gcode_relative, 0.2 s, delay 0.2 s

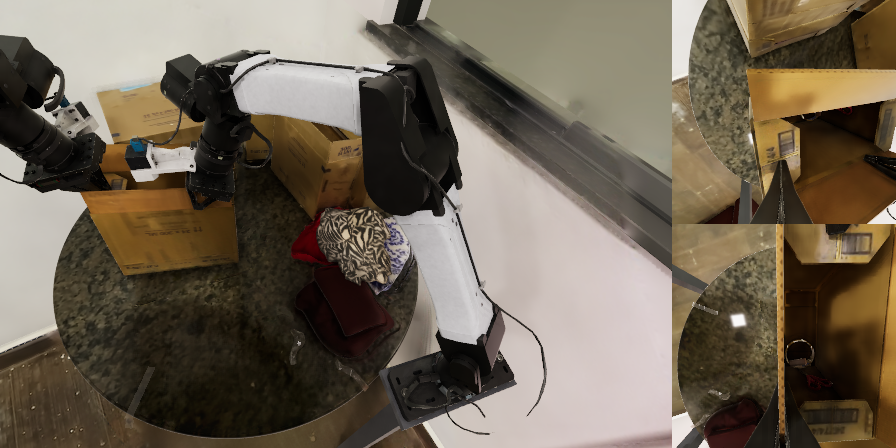R 372 19 206, 2 34 -94, 100 -9 -1, 3. L 429 163 209, 14 -34 -93, -13 -94 33, 0. Camera -65 -1 673, 56 -33 -76, -32 -93 16

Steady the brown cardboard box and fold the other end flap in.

T1 G91 G1 X0.0 Y0.0 Z0.0 A0.0 B0.0 C0.0 S0.0
T2 G91 G1 X0.0 Y0.3 Z0.0
